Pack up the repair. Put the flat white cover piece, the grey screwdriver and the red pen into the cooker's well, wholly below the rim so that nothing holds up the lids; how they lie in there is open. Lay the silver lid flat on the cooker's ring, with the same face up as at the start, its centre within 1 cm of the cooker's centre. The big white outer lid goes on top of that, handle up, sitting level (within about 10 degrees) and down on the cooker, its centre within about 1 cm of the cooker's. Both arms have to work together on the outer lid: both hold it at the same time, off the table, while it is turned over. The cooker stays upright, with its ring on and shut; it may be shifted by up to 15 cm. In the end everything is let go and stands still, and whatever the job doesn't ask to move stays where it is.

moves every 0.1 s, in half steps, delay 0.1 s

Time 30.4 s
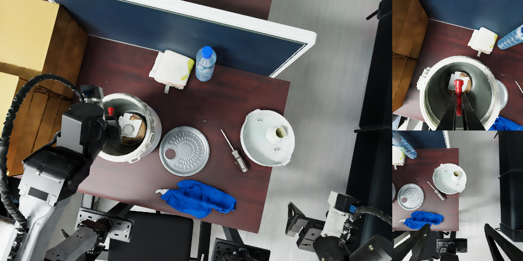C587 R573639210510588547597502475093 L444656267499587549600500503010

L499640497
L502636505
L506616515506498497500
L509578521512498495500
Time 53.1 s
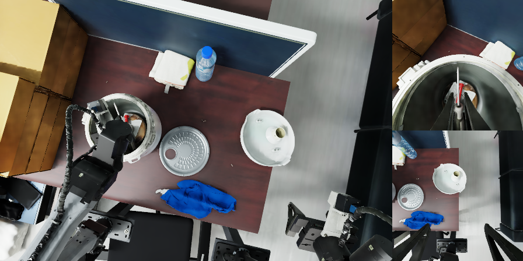C587 R573639210510588547597502475093 L443667268480573565596500529018

L538426464502534524500
L548450451505546532500
L555470448505554540500
L554478453509556542500
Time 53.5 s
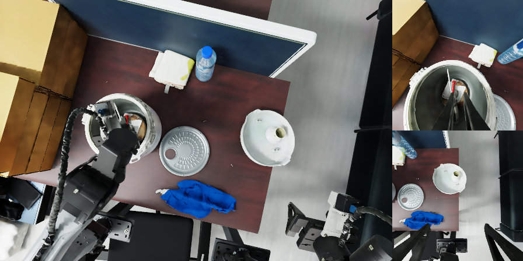C587 R573639210510588547597502475093 L452656265487570570599506512018

L555488460510558543500
L557490463513558542500
L558490466515558538500
L558490466516560537500
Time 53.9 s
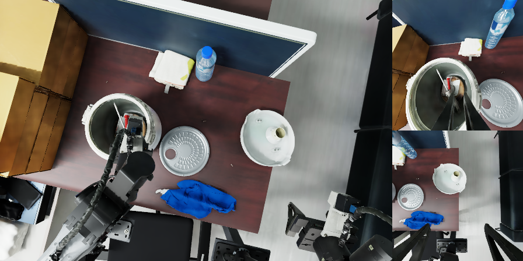C587 R573639210510588547597502475093 L463655258496567574595525482018

L554496466517560535500
L549502466517560535500
L546510464517562535500
L544516463515562534500
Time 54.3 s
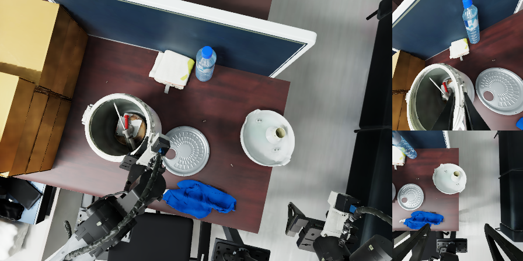C587 R573639210510588547597502475093 L472656252507564577579543457018

L540526461514564533500
L536532461515566531500
L528542458515566531500
L525548456515566531500
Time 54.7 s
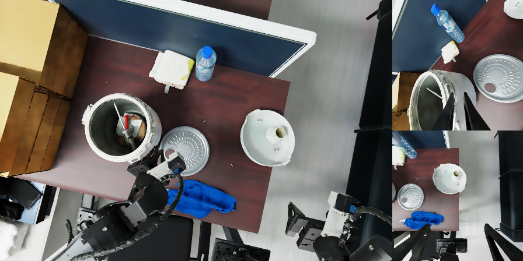C587 R573639210510588547597502475093 L476663246518564575554557438018

L523556455515568531500
L519562453515568531500
L514572451515566531500
L512576447515566531500
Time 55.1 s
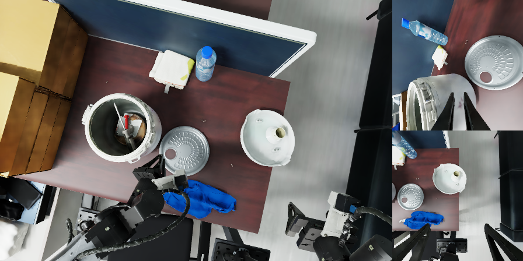C587 R573639210510588547597502475093 L477675239527566570521567428018

L511582444515566534500
L510586441515564534500
L512576447516558529500
L512564454513550526500
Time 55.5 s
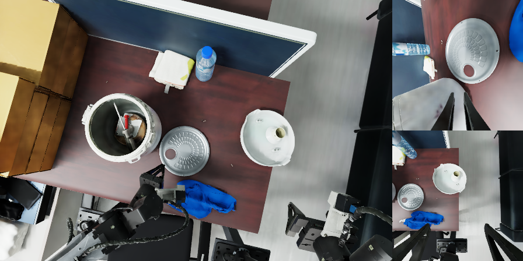C587 R573639210510588547597502475093 L476691229532571563484569430018

L514544467513538519500
L515534474511530513500
L509520484508520507500
L504510493506512501500
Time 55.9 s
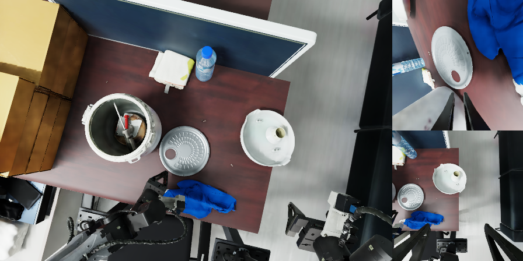C587 R573639210510588547597502475093 L478698223535573559463568437018

L501504498504506497500
L499504497
L499506497
L499506497
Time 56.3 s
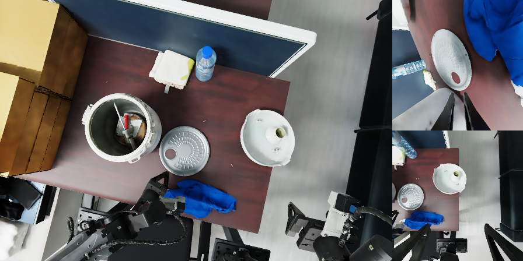C587 R573639210510588547597502475093 L479698223536572559461569439018

L499504497
hold
hold
hold
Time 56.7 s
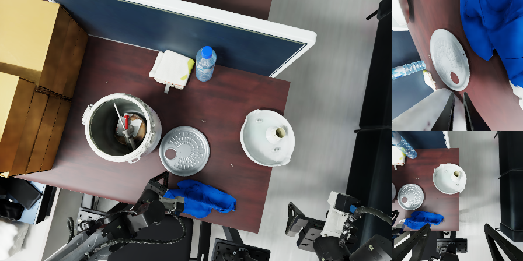C587 R573639210510588547597502475093 L478699223536572560461570440018

hold
hold
hold
hold
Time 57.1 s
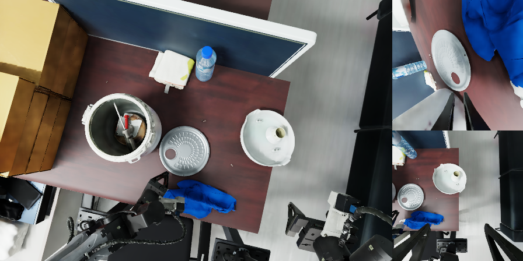C587 R573639210510588547597502475093 L478699223537571560461570440018

hold
L503506499
L504510500
L507514499
L507518499
L510520499
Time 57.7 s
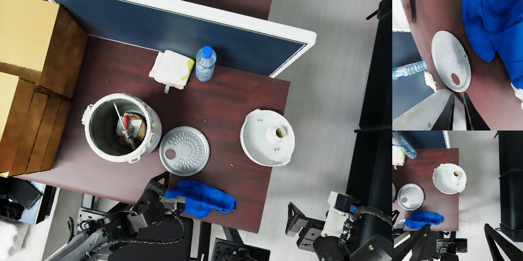C587 R573639210510588547597502475093 L479700223537571560461570440018

L510518499
L509520500
L509520500
L507520499
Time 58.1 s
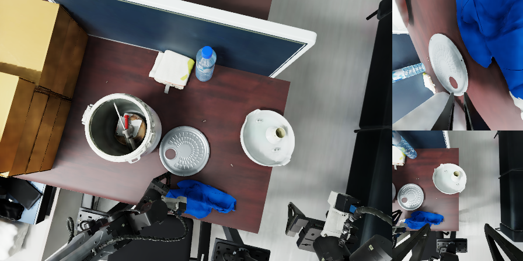C587 R573639210510588547597502475093 L480702223538572559460570441018

L506518501
L503518502
L503518502
L501520503
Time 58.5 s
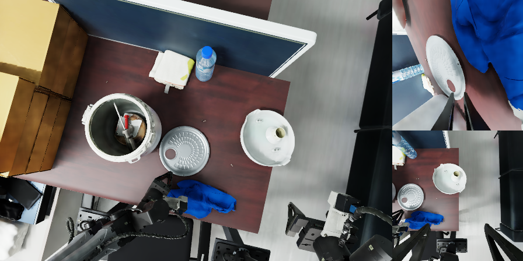C587 R573639210510588547597502475093 L481705222538572558460570441018

L501520503
L501520503
L501518503
L501518503
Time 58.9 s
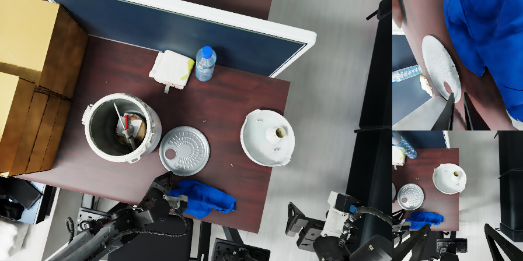C587 R573639210510588547597502475093 L481708222538572558460570441018

L501518503
L501514503
L501510503
L497510501
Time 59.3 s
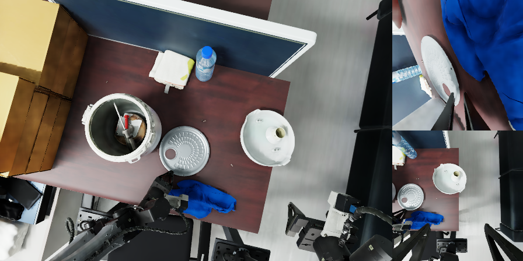C587 R573639210510588547597502475093 L482709223539571559461570441018

L496510500
L496510500
L496510500
L494510499
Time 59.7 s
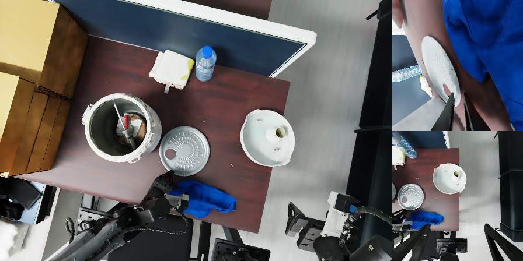C587 R573639210510588547597502475093 L482709223539570559461571441018

L500500500500500500500
L500500500
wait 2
L505500512498500503500
L510500524497500505500
L511500522499500506500
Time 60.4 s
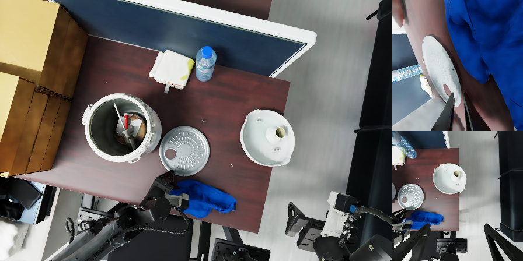C587 R573639210510588547597502475093 L483709224539570560462571441018

L506498515
L502498505
hold
hold
